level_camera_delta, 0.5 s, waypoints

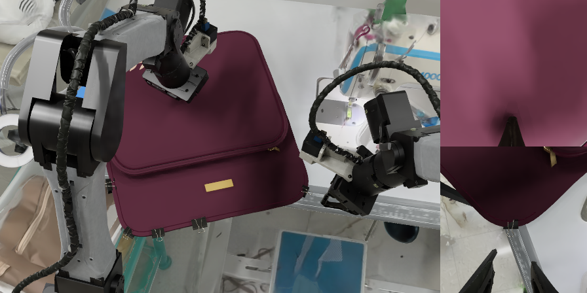R 192 782 453, -40 89 23, 50 0 87, 41. L -64 748 645, 18 94 28, 82 1 -57, 0. Camera 821, 0 82 58, 100 0 0

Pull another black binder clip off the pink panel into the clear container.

R478515510499500500499 L501508502500500500501
